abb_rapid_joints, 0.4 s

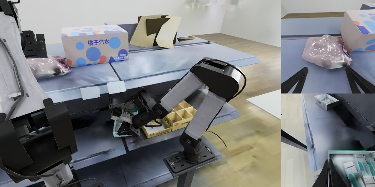R joints 35 76 21 12 -24 -27, 208 10 55, 29 72 -63, 94 -33 6, 4. L joints 17 65 102 -69 16 11, 271 268 433, 85 0 -52, -2 -100 -2, 92. Camera -312 118 583, 79 -32 -52, -37 -93 0
T_ROB_R: MoveAbsJ [35.2,75.9,20.6,11.7,-24.3,-26.8], vmax, fine, tool0;
T_ROB_R: g_MoveTo 3.8;
T_ROB_L: MoveAbsJ [17.2,65.1,102.4,-69.5,15.6,10.6], vmax, fine, tool0;
T_ROB_L: g_MoveTo 92.0;

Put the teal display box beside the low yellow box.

T_ROB_R: MoveAbsJ [25.8,77.7,18.1,6.2,-44.7,-48.0], vmax, fine, tool0;
T_ROB_R: g_MoveTo 1.4;
